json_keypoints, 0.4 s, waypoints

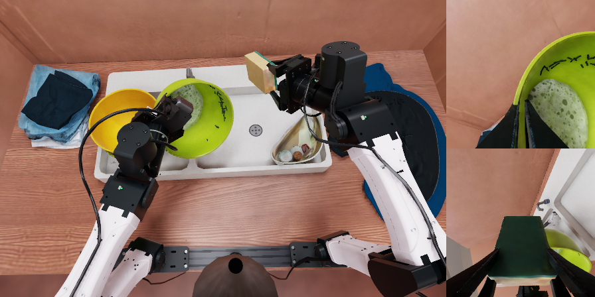R 379 -82 388, 70 56 -44, -42 -17 -89, 55. L 350 161 355, 98 -15 -16, -22 -69 -69, 5. Camera 3 19 887, 38 2 -93, -3 -100 -4
{"right": {"points": [294.8, -150.1, 440.8, 394.5, -76.2, 421.2, 362.9, -88.7, 354.9]}, "left": {"points": [233.4, 179.4, 374.4, 347.8, 152.8, 346.8, 353.2, 170.1, 364.0]}}

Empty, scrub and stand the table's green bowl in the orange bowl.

{"right": {"points": [333.4, -135.9, 417.4, 428.2, -69.3, 381.8, 418.6, -80.9, 351.1]}, "left": {"points": [250.2, 228.6, 437.7, 362.5, 203.6, 402.3, 367.6, 220.0, 412.5]}}
